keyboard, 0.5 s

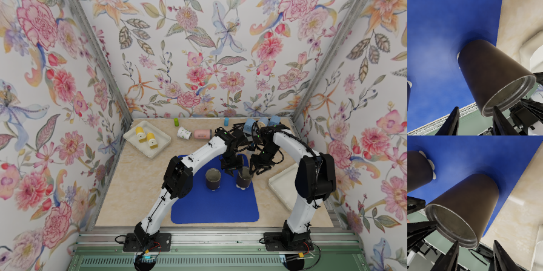R 239 770 403, -35 88 -32, 88 43 21, 39. L 155 774 401, 38 89 -27, 92 -40 -2, 39. Camera 883, -1 77 64, 100 1 0

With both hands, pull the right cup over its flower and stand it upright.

R> d3 r19 w6 i6 j1 L> a10 r19 s1 i4
